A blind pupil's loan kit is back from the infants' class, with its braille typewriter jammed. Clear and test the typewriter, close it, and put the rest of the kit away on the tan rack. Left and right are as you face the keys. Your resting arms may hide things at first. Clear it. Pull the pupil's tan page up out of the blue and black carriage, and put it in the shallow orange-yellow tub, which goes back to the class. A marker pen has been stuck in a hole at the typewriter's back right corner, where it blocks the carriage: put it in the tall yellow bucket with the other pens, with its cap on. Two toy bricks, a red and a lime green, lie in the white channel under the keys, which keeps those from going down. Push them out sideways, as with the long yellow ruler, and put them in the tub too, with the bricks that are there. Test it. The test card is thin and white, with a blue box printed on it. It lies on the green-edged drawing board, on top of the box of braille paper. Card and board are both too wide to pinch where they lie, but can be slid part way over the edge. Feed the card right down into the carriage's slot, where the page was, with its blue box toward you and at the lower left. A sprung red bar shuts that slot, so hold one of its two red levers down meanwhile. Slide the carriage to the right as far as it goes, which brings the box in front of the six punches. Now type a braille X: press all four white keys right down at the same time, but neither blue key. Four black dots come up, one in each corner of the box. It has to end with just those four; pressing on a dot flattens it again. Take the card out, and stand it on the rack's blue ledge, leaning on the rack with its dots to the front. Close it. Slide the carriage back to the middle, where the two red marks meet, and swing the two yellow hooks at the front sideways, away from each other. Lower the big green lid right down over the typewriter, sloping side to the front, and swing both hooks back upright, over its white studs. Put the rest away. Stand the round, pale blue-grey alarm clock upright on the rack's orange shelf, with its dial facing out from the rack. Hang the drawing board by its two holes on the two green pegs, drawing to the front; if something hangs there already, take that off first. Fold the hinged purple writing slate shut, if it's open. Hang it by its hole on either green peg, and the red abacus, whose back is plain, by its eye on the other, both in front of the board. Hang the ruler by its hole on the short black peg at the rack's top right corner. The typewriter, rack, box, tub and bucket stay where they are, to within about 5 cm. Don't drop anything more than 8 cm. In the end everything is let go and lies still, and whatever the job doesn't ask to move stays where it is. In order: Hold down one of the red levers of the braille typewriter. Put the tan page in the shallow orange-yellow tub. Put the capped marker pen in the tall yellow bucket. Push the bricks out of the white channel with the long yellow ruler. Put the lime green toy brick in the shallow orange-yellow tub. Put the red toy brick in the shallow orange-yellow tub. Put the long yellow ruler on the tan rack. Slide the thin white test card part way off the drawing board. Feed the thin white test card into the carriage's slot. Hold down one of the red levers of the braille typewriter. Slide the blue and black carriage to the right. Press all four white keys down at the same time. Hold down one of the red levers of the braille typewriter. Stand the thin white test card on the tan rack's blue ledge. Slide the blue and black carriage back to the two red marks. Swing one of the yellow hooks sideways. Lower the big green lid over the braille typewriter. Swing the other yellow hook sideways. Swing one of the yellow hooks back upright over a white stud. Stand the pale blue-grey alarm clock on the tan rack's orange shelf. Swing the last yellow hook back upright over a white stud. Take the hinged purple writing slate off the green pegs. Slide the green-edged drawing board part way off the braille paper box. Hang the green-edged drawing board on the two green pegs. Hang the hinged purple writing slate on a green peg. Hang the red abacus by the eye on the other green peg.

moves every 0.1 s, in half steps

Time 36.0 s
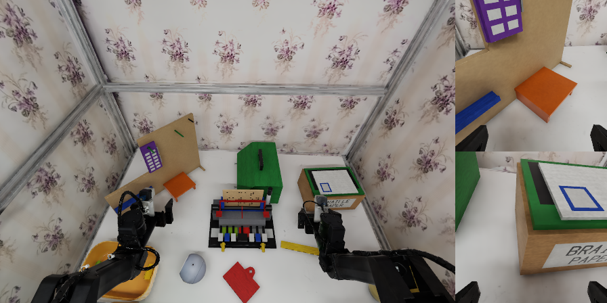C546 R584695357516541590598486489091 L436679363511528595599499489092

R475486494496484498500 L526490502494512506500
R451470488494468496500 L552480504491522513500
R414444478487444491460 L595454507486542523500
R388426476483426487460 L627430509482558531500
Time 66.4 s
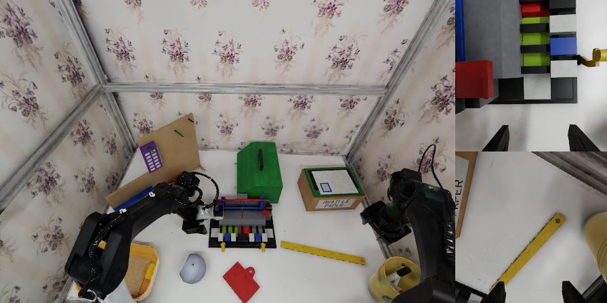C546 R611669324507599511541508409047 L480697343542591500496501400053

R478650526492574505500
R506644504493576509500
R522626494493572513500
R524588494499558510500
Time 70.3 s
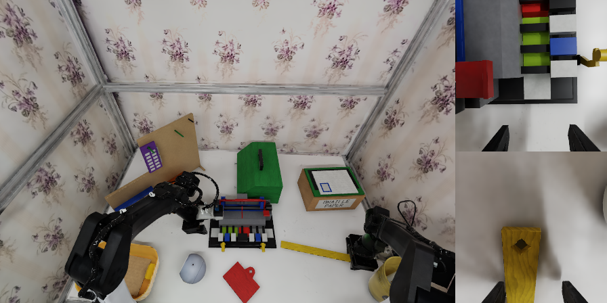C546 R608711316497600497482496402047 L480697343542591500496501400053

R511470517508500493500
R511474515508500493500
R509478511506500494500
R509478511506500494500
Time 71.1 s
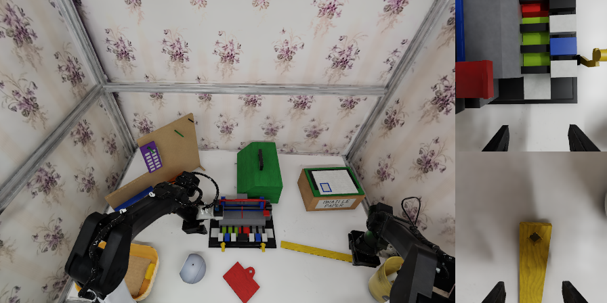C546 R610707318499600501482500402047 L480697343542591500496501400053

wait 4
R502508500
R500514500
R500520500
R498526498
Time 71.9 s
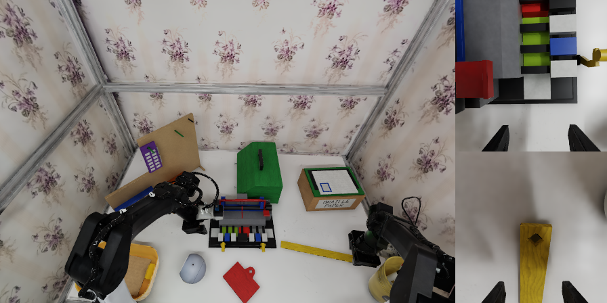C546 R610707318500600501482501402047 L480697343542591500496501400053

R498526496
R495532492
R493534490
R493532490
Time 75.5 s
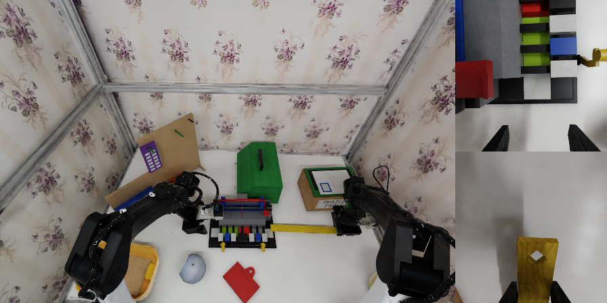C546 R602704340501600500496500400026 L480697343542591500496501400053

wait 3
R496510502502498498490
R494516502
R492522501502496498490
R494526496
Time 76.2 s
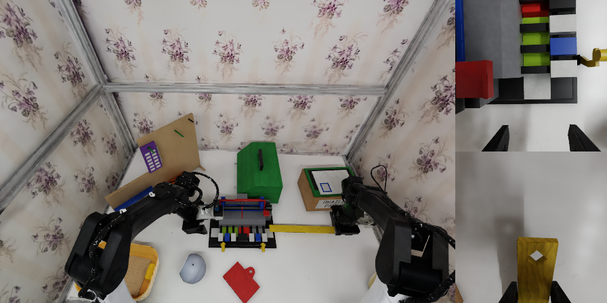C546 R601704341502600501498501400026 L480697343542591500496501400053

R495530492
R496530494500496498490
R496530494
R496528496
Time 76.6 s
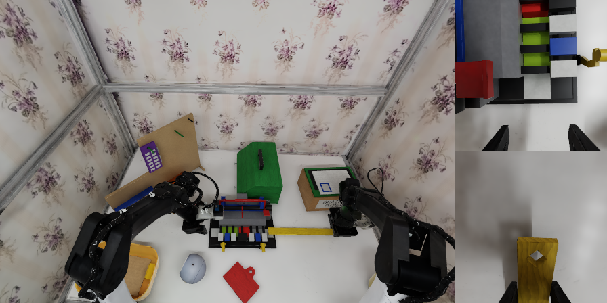C546 R600707340502600501499501400026 L480697343542591500496501400053

R498522496
R500516496
R500514494
R501514492
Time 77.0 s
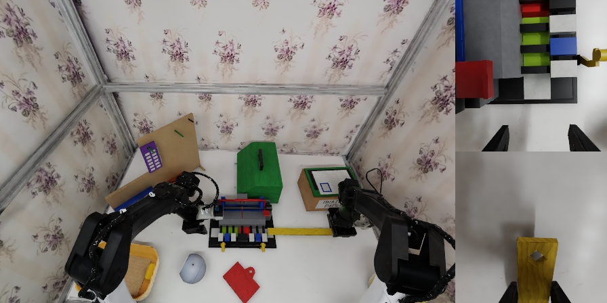C546 R600708341502600501499501400026 L480697343542591500496501400053

R499512492
R500510494
R502506498
R502504498
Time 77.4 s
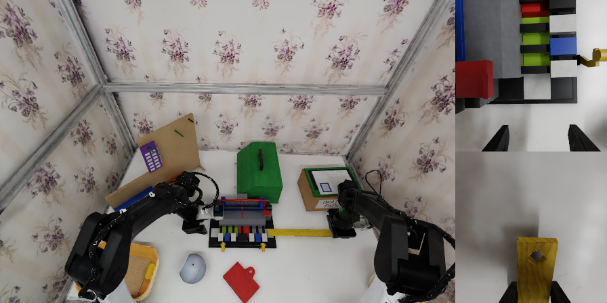C546 R600709340502600501499501400026 L480697343542591500496501400053

R502504498
R502502496
R502502496
hold
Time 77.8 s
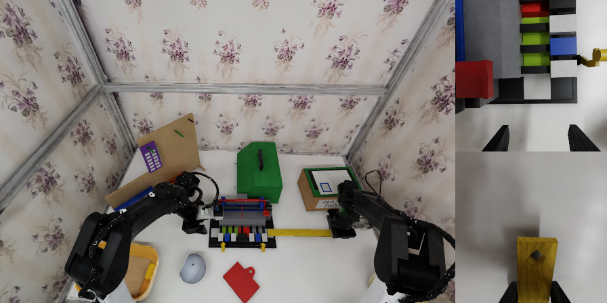C546 R600709340502600501499501400026 L480697343542591500496501400053

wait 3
R488500497500498498490
R476500498500498496490
R460500499
R450494504502500494490
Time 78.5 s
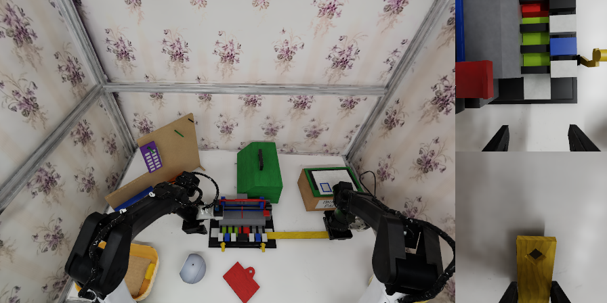C546 R597711340505600500502500400026 L480697343542591500496501400053

R448490506504504494490
R434490503
R420492500503502508490
R406492499503502512490
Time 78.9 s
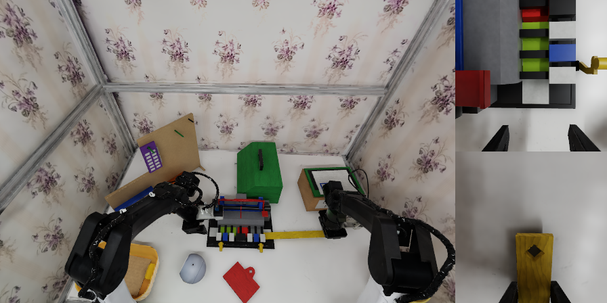C546 R595711340515599500502500400025 L480697343542591500496501400053

R400490499503504516490
R398490502503506518490
R398490502503506518490
R398490502503508520490
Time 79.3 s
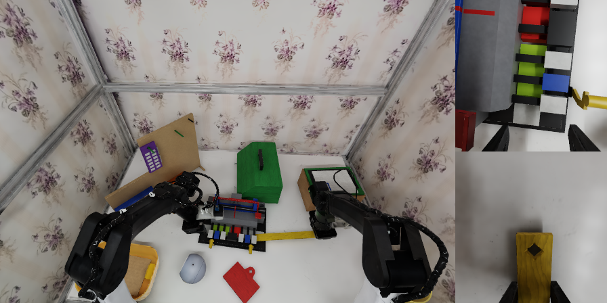C546 R586711340519598500504499400025 L480697343542591500496501400053

R396490504503508520490
R396490506504508522490
R400492509506508522490
R405492513506508522490
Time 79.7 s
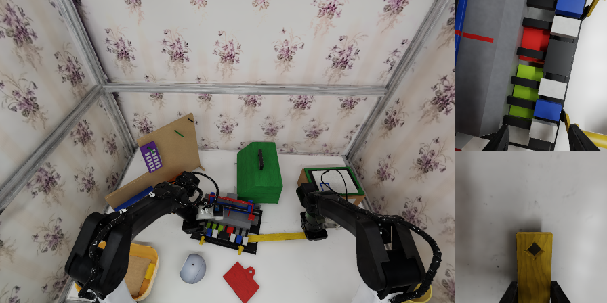C546 R579710339521598499504498400025 L480697343542591500496501400053

R411492515506508524490
R417492516506508524490
R427490515506508526490
R435490517506508526490
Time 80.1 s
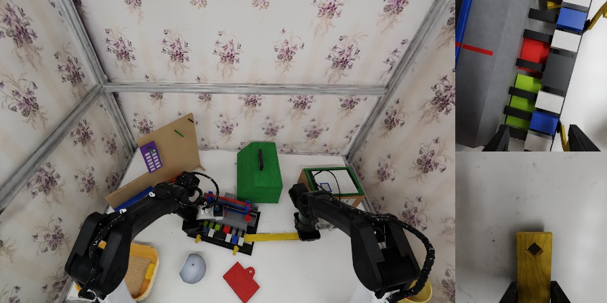C546 R573711338518598499504498400025 L480697343542591500496501400053

R453490518505508520490
R467488518505508518490
R469486520507508516490
R471484520507508516490
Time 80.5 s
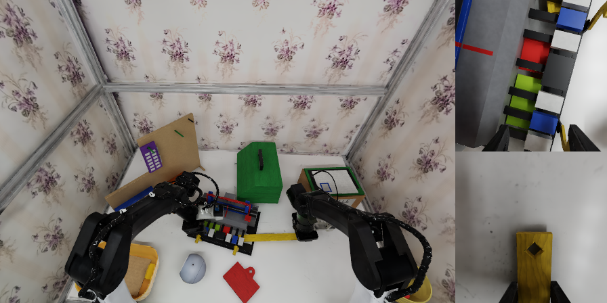C546 R571711338516599498504498400025 L480697343542591500496501400053

R473484520507508514490
R475486518507506514490
R481492511505504512490
R486496505503504508490
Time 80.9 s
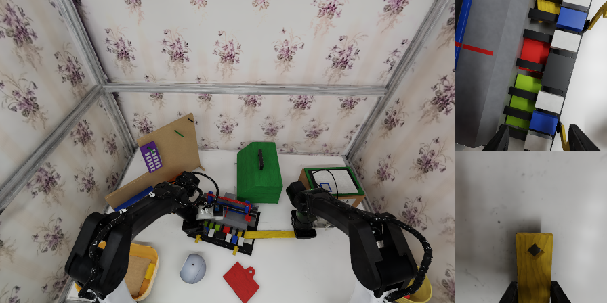C546 R569710340513599499501499400026 L480697343542591500496501400053

R488496505502502506490
R490496507502502506490
R492496507
R495496508
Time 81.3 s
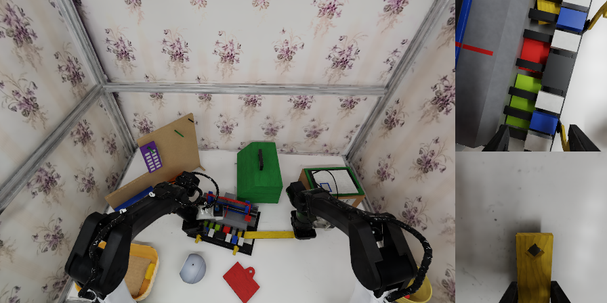C546 R568710339512599499501499400025 L480697343542591500496501400053

R495496508
R495496508
R497496508
R499498508
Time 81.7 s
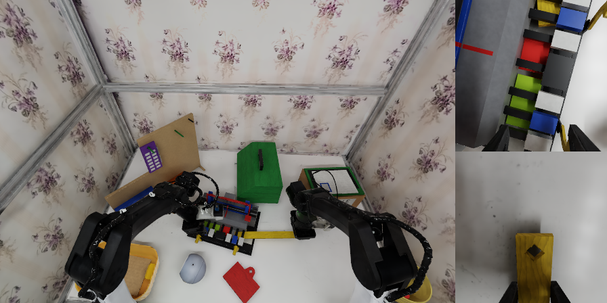C546 R567710339510599498501498400025 L480697343542591500496501400053

R501498508
R501498508
R501498508
R503498508
R503498508
R503498508
R503498508
R510498505504500504490 L476488498
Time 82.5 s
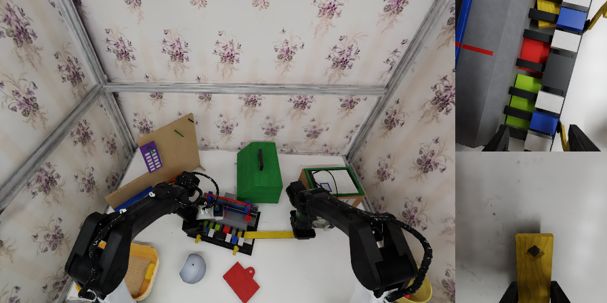C546 R567710340510600498501498400025 L480697343542591500496501400053

R518500505503500512490 L454476495500500502500
R522500500499498518490 L418486506502512524460
R530500496498500522490 L397496516505526544460
R544500493499502516490 L393516524508534558465
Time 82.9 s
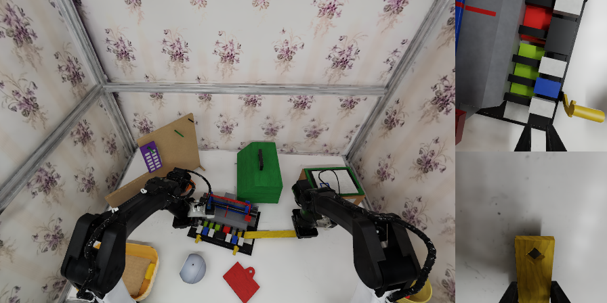C546 R567710341498600498503498400025 L469695345533594500492503400009

R557500490499502508490 L391542522507538564486
R575502488 L414570508500528550500
R587506487498504494490 L440580502499520536500
R603506484497504490490 L464574503499512520500
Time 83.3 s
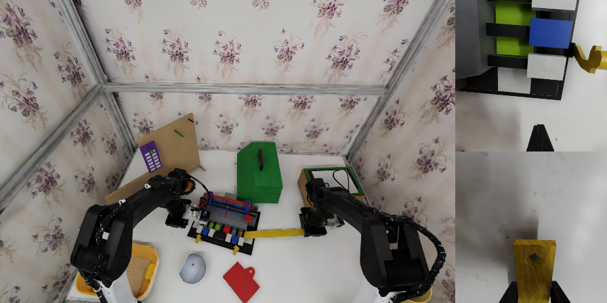C546 R573709342491600499504500400025 L460702347513599499480502402000

R613506484497506488490 L476570500501508512500
R631504482495506486490 L484544505503504508500
R643502481495504484490 L488526507502502506500
R636504464485492485490 L490512507
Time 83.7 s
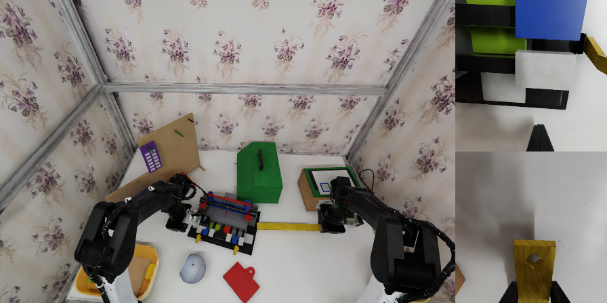C546 R592706346491599508495507400025 L458710347510599500477502403000

R627508460481488485490 L490512503
R596520447475482488490 L490512499
R569536433467480490490 L488512497496502504500
R534544423461480493490 L490510497
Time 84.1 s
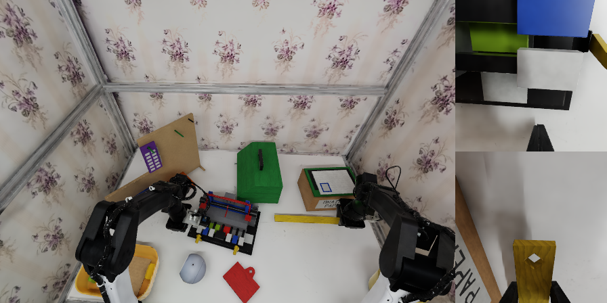C546 R607703350494599515493515401025 L458710348509600500477502403000

R514544425462482495490 L492506499
R504540425462484495490 L496502498
R504540425464486495490
R505540427464486495490
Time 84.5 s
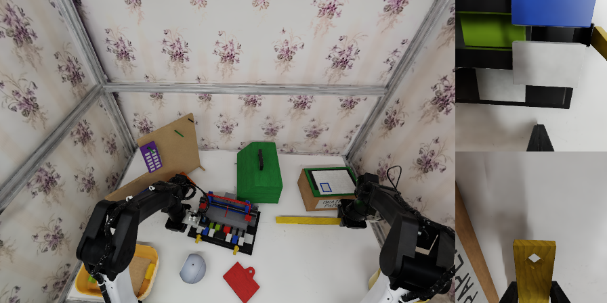C546 R608703349494599514496514401025 L457711348508600499476501403000

R505540427464486495490
R505536431466490495490
R504526440471492494490
R503516454480496495490
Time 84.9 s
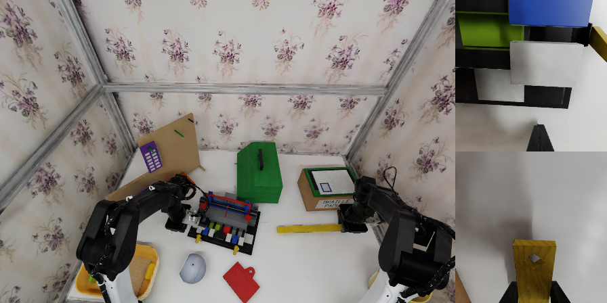C546 R609707344496600504501504400025 L457711347508600499476501403000

R500510468486498499490
R499504482492500501490
R497502492
hold
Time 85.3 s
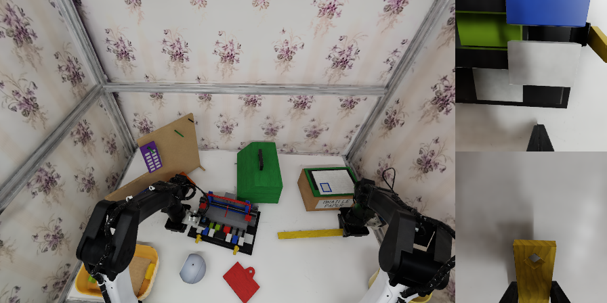C546 R609708341496600499502499400025 L457711347508600499476501403000

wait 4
L506506500499502492500
L512514497497504482500
L520516493497502482500
L529514488497500484500
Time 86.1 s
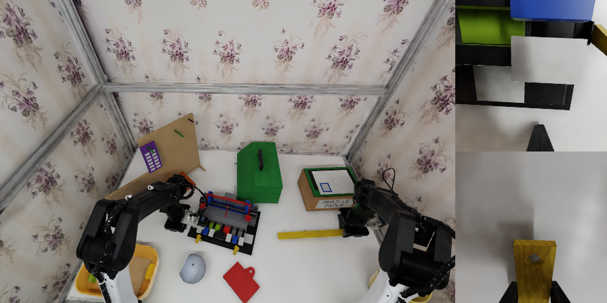C546 R609708340496600498502498400025 L457712347512599498476500403000

L535510481497498488500
L539508481499496492500
L543506479500494494500
L545502479500492494500
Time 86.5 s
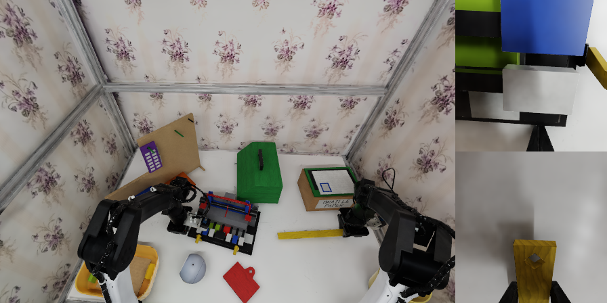C546 R609708340496600498502498400026 L459713346513599497478500402000

L545500479500488494500
L554500472499488490500
L562500465499490488500
L571500463497490484500
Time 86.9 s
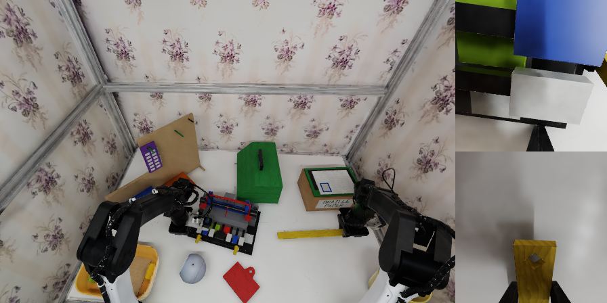C546 R609708340496600498501498400026 L459713346509600500485502401000

L581502458495492482500
L587502455495492480500
L591500455494492476500
L591500455494492474500
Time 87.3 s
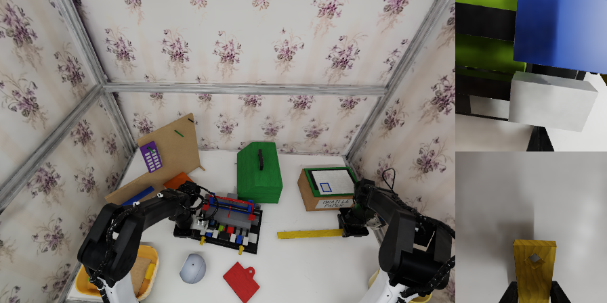C546 R609708340496600498501498400026 L463714343505600502492502400000

L593500457494492474500
L593500457494492472500
L595500457494492472500
L597500459494492472500
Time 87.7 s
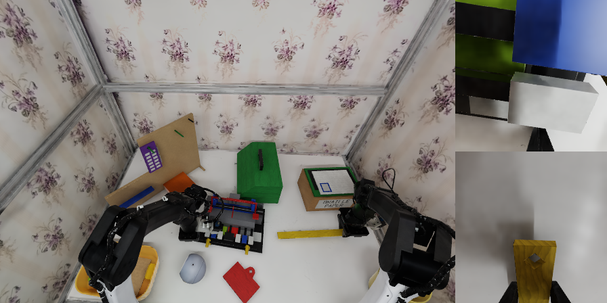C546 R609708340496600498501498400026 L466714341504600502498503400000

L595500461496494470500
L594500463496494470500
L584500470496498470500
L576500474496502470500
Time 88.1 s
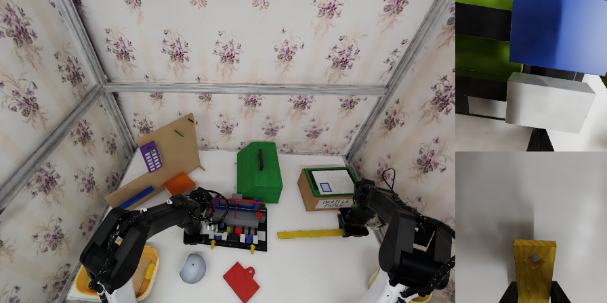C546 R609708340496600498501498400026 L470714338503600503504503400000

L571500479496504470500
L569500479496506472500
L569500479496506472500
L569500479496508472500
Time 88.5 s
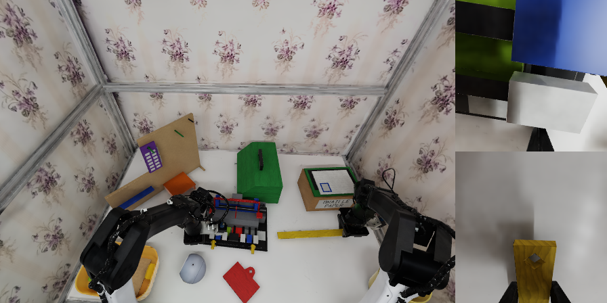C546 R609708340496600498501498400026 L471714338504600503505502400000

L569500479496508472500
L569500479498508472500
L576500476498508470500
L584500474498508468500
L592500471497508466500
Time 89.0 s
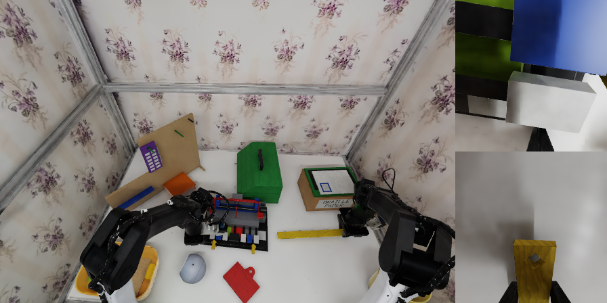C546 R609708340496600498501498400026 L471714337504600503506503400000

L596500469497508466500
L592500473497508466500
L590500473497508464500
L590500475497508464500
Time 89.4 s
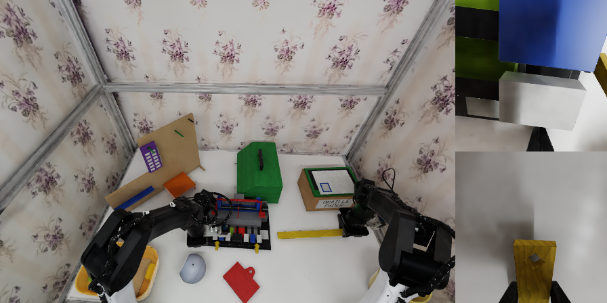C546 R609708340496600498501498400026 L474714336505600503506503400000

L590500475497508464500
L594500475497510464500
L596500475497510462500
L593500477497510464500
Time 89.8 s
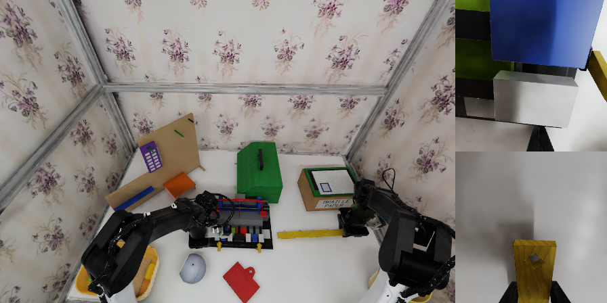C546 R609708340496600498501498400026 L476714335506600503506502400000

L587500480497510464500
L583500482497510466500
L581500484497508466500
L581500484497508466500
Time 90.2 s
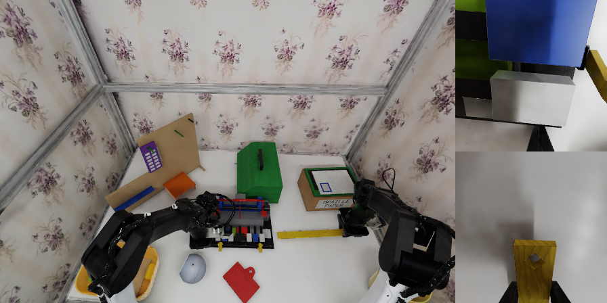C546 R609708340496600498501498400026 L477714334506600502506502400000

L581500484497510466500
L581500484497510466500
L579500484497510466500
L579500484497510466500
R502486496502504502490 L563500489497510466500
R501474492506508504490 L548498492497510466500
R487472493506510504490 L530498496497510466500
R475468494508510503490 L514498501500510468500
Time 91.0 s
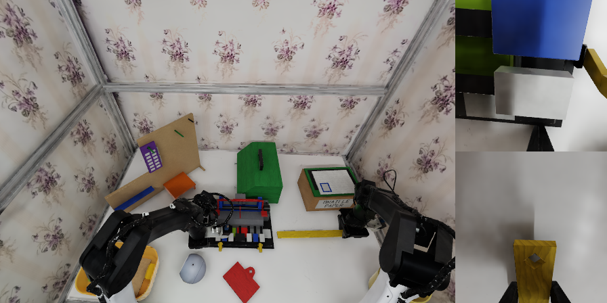C546 R609708340494600498499498400026 L477713334510599501506501400000

R464470499508508501490 L502496504500508476500
R458476503508506501490 L492496505503508482500
R456482505506502500490 L492496505503506488500
R460484507506502500490 L494498502506506494500
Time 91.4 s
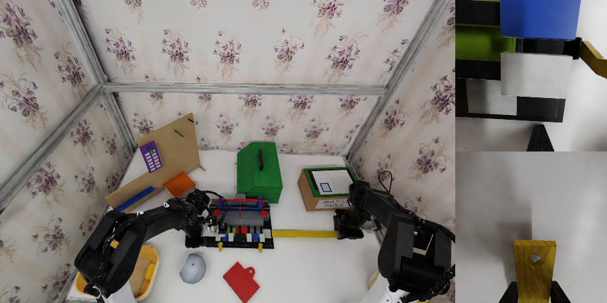C546 R602708338493600498497498400026 L476713334520598499503498400000

R477482510508502499490 L496478506506504496500
R489478511510502497490 L497460508506504498500
R497478510510502497490 L495438514504504496540
R499478510510502497490 L500416522503508492540
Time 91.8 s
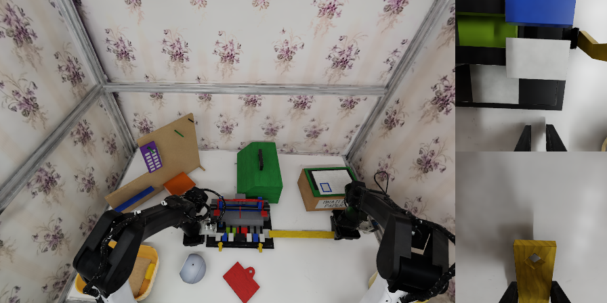C546 R600708338493600498496497400026 L475710336520598497502497400027

R499478510510500497490 L512408533504512476539
R499478510508500497490 L520412533501516462515
R499480508508500497490 L522436524503514460508
R498488506 L524454520505512462500
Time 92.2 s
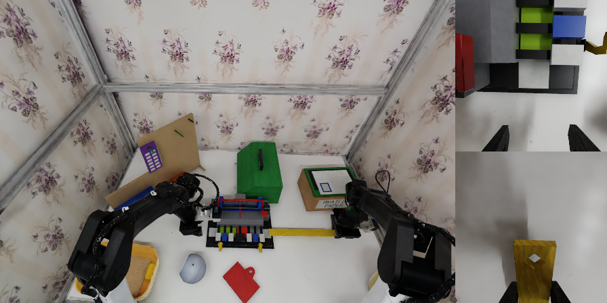C546 R600705339494600501496501400026 L475700342532595498499498400053

R500496504 L525472506506510473500
L524478504506508479500
L522480504507506485500
L518482505507506487500
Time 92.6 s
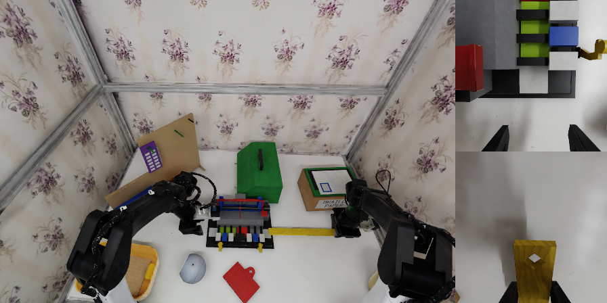C546 R600705339494600502495501400026 L476699342538593497497498400054

L516484505507504489500
L514484505507504491500
L512486505505502492500
L508486501504502494500
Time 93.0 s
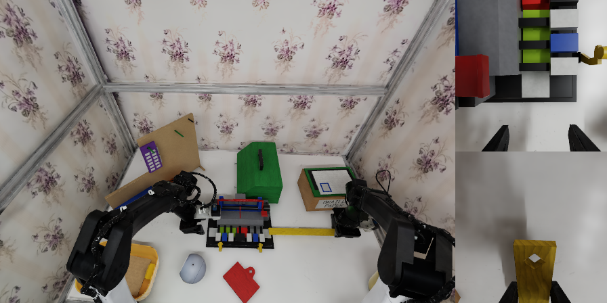C546 R600705339494600502495502400026 L477698343540591498496499400054

L506488500
L502492500
hold
hold
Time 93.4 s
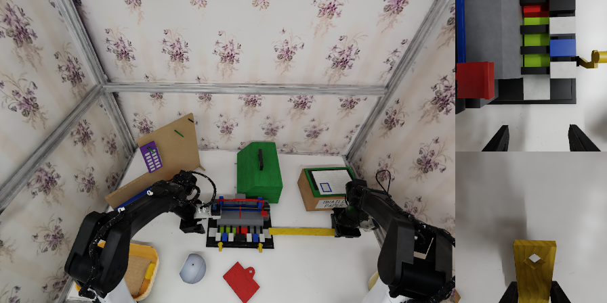C546 R600705339494600502495502400026 L478697343542591498495500400054

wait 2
R496506500
R492512501
R488516501
R488518497
R488518497
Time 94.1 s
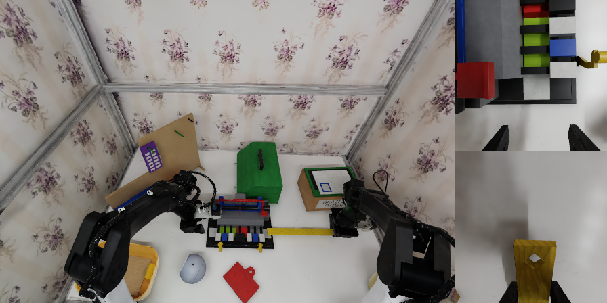C546 R599706340494600503496502400026 L478697343542591498495501400054

R488520497500500502490
R488522497
R490518497
R492512501
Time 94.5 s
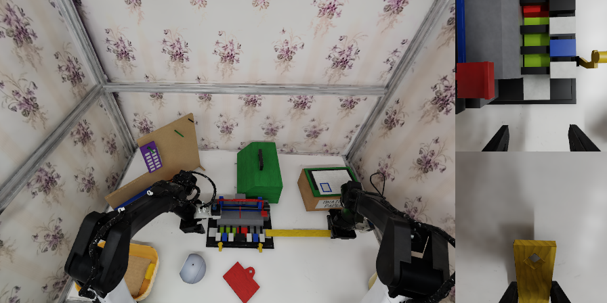C546 R598708340494600503496503400026 L478697343542591498495501400054

R494508500
R496508498
R496508496
R496508496
R496508496
R496508496
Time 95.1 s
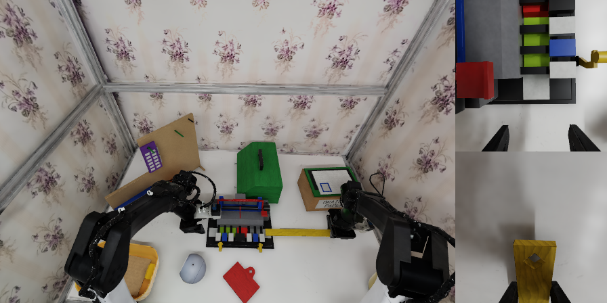C546 R597708340494600504496503400026 L478697343542591498495500400054

R498506496
R498504498
hold
hold
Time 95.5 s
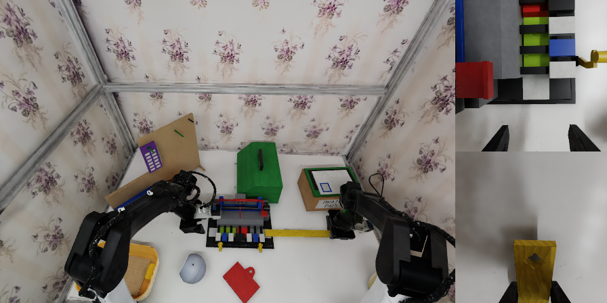C546 R597709340493600503496503400026 L478697343542591498495500400054

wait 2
R494500500
R490500501
R486500501
R484500501500500498490
R484500501
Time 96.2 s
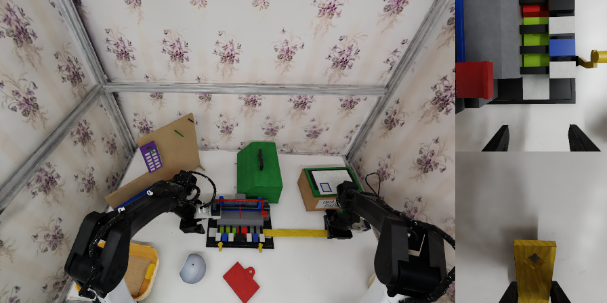C546 R595709340493600502496502400026 L478697343542591498495500400054

R484500501
R488498501
R488498499
R490498499
